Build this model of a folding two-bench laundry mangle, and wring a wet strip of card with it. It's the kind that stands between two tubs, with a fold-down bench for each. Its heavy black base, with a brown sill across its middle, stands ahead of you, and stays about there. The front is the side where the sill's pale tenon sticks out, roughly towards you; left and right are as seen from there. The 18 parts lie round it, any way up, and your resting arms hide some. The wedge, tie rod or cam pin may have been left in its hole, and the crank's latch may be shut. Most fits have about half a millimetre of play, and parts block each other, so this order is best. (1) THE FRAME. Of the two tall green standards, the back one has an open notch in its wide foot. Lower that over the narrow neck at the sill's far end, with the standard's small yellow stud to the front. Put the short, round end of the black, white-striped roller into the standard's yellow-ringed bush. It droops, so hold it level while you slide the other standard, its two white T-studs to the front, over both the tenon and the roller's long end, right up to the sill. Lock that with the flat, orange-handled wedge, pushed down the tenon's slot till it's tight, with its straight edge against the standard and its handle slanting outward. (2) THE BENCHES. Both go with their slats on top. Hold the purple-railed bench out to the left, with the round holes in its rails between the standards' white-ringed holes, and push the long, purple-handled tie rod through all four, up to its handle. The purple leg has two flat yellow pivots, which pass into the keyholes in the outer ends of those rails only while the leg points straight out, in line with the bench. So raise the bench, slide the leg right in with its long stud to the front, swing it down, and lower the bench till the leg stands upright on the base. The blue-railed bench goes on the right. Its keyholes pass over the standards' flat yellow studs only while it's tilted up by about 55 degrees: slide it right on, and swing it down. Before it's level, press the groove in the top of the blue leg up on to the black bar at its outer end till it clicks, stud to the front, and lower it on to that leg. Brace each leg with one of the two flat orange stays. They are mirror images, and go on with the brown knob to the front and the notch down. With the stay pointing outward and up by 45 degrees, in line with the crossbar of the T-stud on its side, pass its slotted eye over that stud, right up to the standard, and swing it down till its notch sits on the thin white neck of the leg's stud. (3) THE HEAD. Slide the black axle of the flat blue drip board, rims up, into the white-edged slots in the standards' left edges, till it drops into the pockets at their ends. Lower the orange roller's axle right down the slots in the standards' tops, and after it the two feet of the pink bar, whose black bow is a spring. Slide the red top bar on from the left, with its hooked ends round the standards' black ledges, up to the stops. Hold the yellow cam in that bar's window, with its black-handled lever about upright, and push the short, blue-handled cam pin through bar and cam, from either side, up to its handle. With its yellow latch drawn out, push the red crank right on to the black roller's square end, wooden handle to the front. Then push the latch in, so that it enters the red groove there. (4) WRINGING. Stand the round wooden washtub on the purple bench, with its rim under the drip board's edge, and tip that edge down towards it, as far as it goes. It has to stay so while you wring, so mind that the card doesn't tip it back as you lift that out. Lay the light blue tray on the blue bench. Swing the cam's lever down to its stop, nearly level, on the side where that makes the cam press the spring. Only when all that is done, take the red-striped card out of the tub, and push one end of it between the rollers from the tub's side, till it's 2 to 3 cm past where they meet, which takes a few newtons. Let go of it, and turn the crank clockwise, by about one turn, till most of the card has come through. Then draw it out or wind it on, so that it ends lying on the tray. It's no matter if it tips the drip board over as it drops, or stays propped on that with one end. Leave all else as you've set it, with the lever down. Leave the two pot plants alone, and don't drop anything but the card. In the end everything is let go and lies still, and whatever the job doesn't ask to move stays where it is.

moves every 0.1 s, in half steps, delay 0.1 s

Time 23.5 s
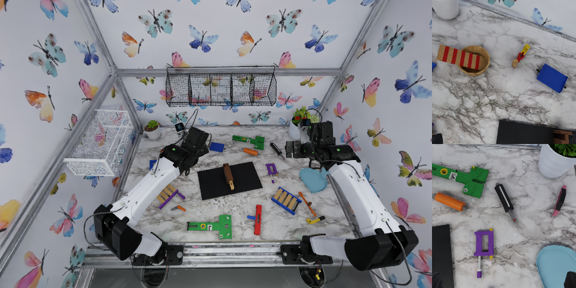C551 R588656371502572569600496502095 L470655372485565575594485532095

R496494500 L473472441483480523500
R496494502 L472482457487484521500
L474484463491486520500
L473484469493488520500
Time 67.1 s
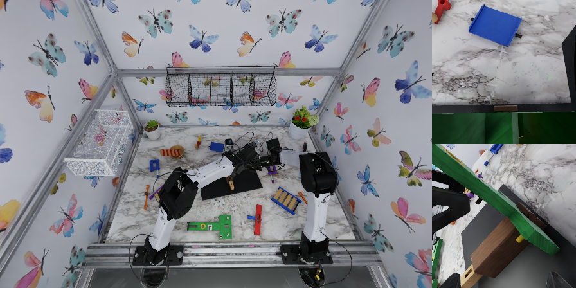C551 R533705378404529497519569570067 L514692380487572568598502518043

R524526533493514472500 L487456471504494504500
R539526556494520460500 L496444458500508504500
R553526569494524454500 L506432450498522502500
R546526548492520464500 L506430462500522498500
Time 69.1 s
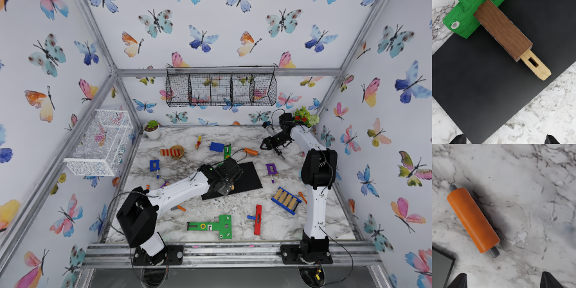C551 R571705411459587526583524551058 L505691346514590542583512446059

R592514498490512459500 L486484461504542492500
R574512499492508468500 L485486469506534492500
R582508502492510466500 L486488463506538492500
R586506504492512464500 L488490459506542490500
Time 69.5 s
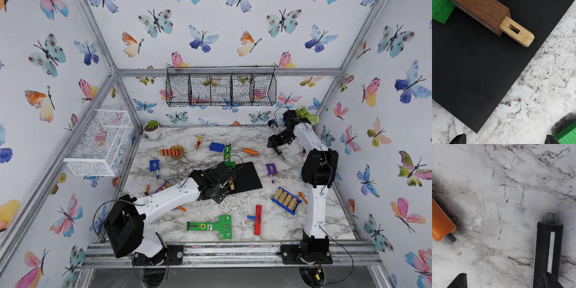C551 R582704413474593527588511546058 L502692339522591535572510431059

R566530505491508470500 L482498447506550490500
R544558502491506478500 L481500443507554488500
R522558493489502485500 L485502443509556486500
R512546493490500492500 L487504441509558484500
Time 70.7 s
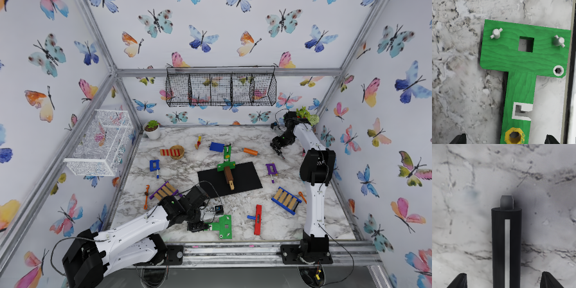C551 R591710414490596525591499541058 L491703309546588508508504400059

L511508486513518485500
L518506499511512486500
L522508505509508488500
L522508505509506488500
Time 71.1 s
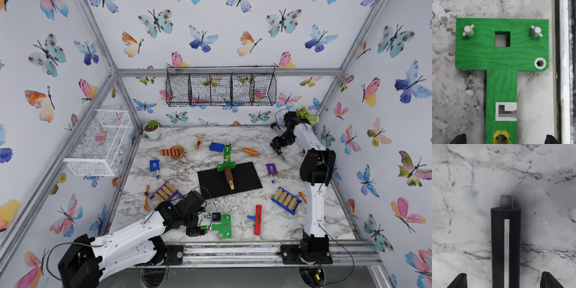C551 R592710414490596525591499541058 L491707306549587505500506400059

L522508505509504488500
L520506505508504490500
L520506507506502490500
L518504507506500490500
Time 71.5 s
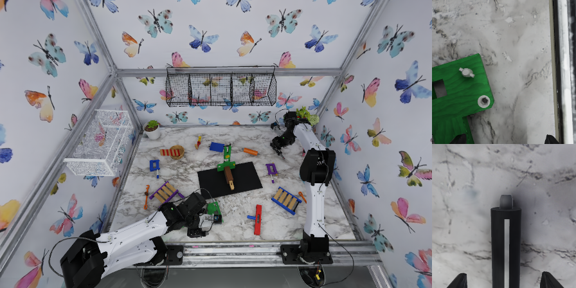C551 R592711414490596524591499541058 L492710305550587504498506400059

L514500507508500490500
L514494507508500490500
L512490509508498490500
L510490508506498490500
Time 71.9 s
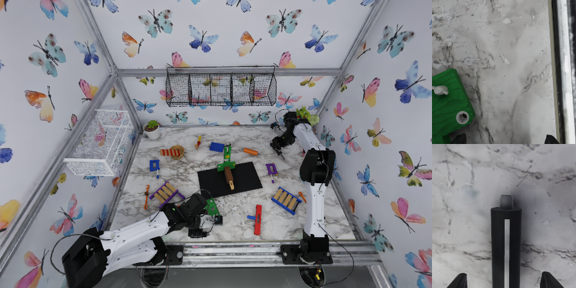C551 R592711414490596524591499541058 L493711305550587503496506400059

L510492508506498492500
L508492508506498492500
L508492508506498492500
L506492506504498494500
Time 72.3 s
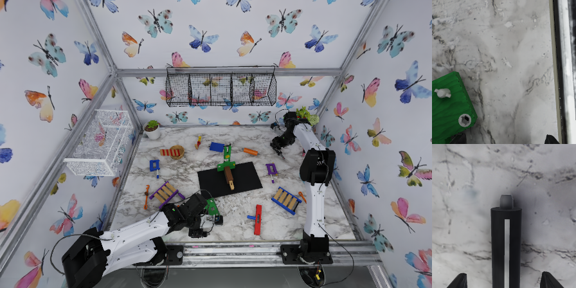C551 R592711414490596524591499541058 L493711306552586504497507400059

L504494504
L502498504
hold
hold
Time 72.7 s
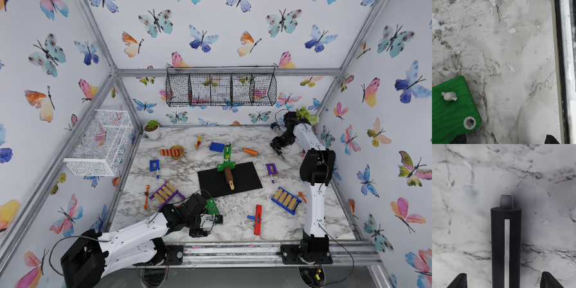C551 R592711414490596524591499541058 L494710306553584506497509400059

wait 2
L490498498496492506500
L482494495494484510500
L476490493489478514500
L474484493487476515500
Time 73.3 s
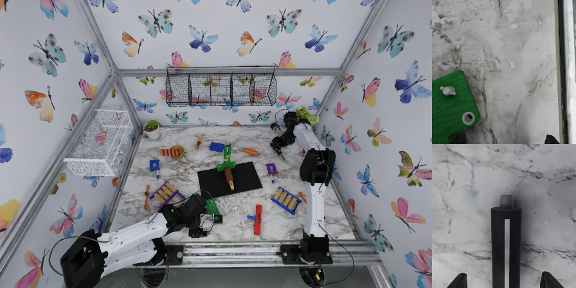C551 R592711414490597524591499541058 L493710306551586506501507400059

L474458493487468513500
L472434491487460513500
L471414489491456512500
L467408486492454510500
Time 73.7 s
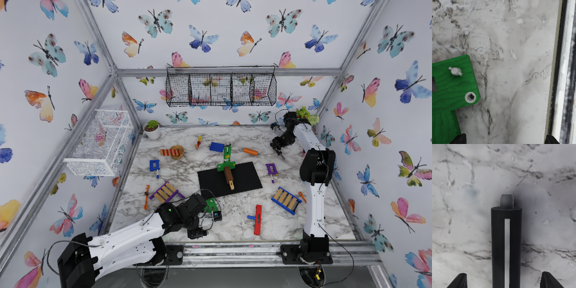C551 R592711414490597524591499541058 L491703305547588509515503401059

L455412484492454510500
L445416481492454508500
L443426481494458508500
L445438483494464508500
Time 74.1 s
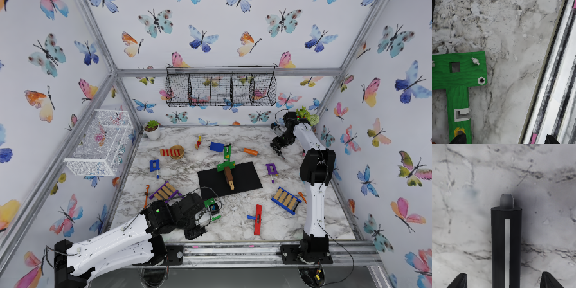C551 R592711414490597524591499541058 L488687303546587516533500406059

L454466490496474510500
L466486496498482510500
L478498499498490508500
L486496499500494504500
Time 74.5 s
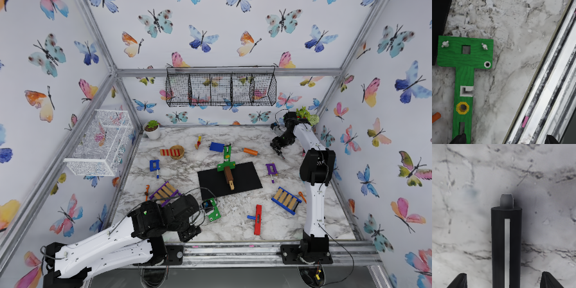C551 R592711414490597524591499541058 L483682301543588519544499410059

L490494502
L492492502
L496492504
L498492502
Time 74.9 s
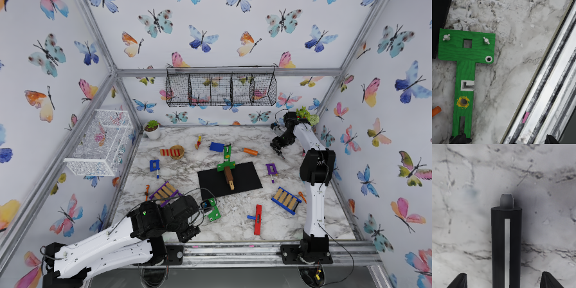C551 R592711414490597524591499541058 L482682301541589520545499411059

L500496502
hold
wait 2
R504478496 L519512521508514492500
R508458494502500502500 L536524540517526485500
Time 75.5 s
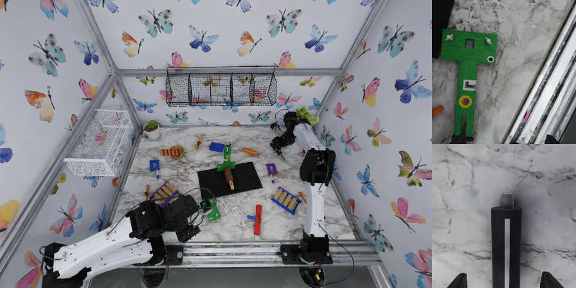C551 R592711414490597524591499541058 L481681301541589521545500411059

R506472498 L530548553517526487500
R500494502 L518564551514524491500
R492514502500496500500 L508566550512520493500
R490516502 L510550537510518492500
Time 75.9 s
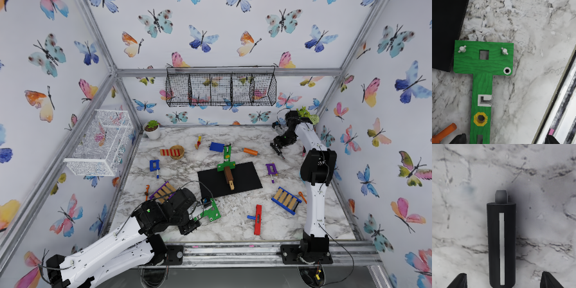C551 R593709414490597524591500541058 L481689310544586525543505410059

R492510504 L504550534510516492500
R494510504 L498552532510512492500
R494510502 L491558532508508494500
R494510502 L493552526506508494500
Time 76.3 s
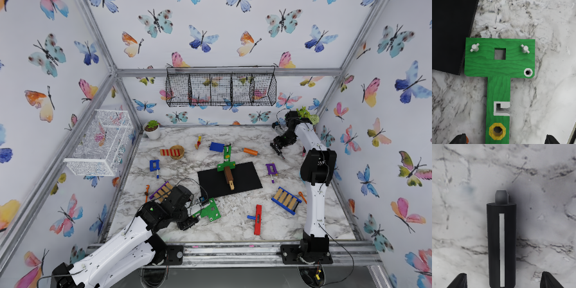C551 R593710414490597524591500541058 L479697316544585528542508410059

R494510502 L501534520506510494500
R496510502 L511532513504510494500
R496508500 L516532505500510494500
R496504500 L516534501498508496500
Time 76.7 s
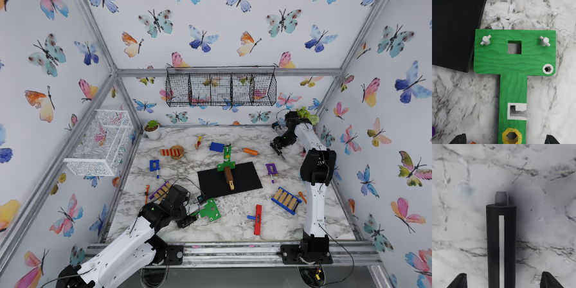C551 R593710414490597524591500541058 L477702319544584531542511410059

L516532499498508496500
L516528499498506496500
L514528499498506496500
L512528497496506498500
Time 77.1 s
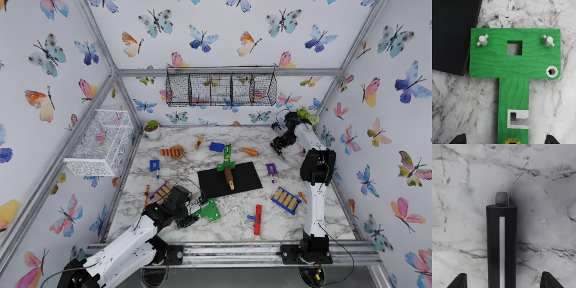C551 R593711414489597524591500542058 L478706320545584530541511409059

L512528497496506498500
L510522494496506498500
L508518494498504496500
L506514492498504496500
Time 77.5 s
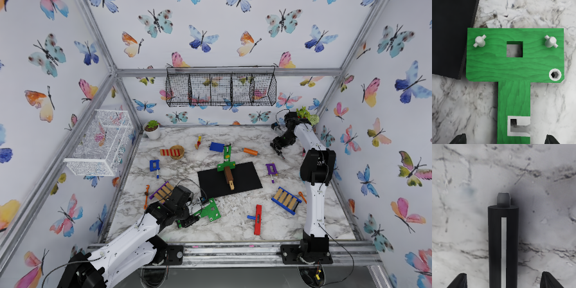C551 R592711414489597524591500542058 L479708321544585529540510409059

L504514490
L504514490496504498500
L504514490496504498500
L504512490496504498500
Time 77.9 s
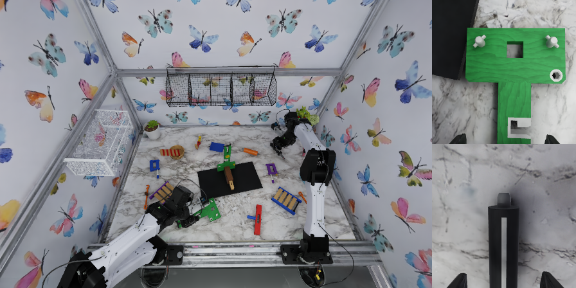C551 R592711414489597524591500542058 L479709321545585529540510409059

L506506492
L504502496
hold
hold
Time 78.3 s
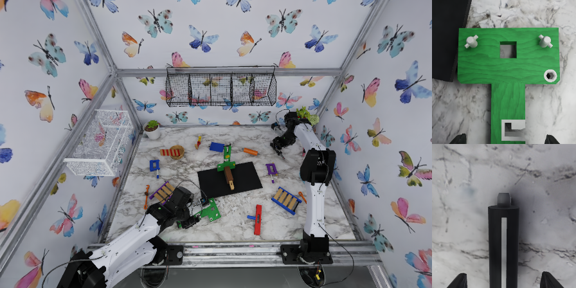C551 R592711414489597524591500542058 L480709320546584528539509408059

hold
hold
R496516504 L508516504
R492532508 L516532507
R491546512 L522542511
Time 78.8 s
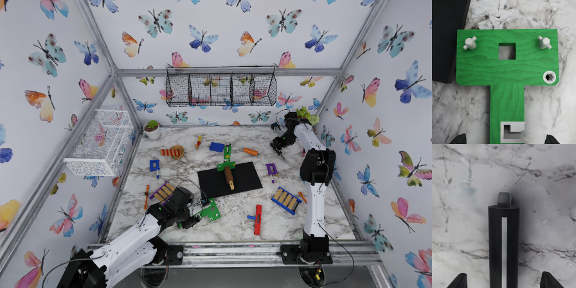C551 R592712414489597523591500542058 L480711320547584527538509408059

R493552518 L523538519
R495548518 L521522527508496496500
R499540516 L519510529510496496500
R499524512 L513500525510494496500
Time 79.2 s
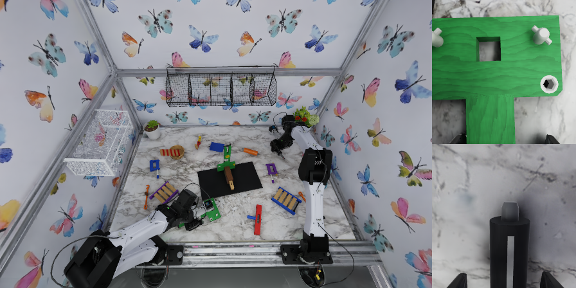C551 R591718415489597523590500543058 L483719319546586523536506407059

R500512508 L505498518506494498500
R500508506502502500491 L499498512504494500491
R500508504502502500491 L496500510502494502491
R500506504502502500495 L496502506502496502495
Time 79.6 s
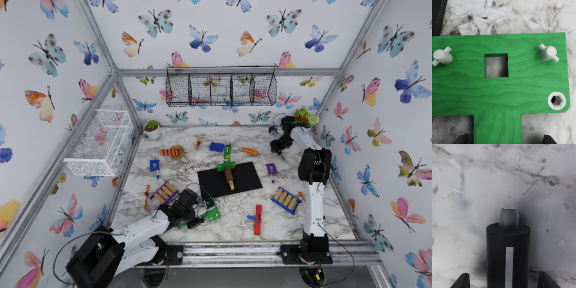C551 R591720416489597523590500543052 L485718321548584525536508407054

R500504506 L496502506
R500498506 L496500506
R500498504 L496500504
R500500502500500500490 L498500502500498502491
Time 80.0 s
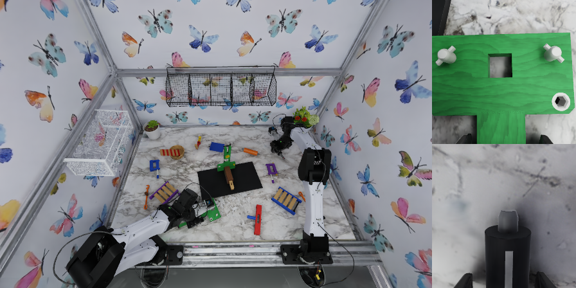C551 R591721416489596524591500542049 L484718322547584526537509407051

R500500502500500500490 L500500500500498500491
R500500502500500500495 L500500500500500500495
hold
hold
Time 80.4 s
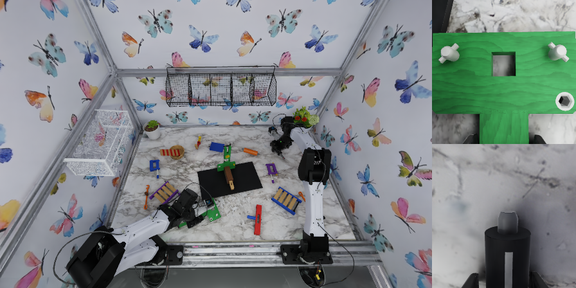C551 R591721416489596524591500542040 L484719322546585527538509408043

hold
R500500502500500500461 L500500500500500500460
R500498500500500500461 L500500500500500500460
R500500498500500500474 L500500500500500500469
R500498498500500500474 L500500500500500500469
